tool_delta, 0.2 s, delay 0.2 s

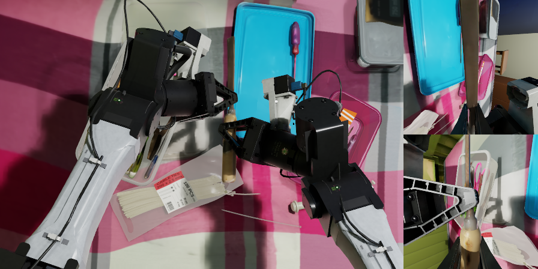R 45 709 114, -75 55 37, 58 81 -3, 22. L 47 704 170, 81 57 14, 58 -82 -1, 10. Camera 861, 0 99 15, 100 0 0

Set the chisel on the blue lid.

R500499499500500500483 L500500500500500500514
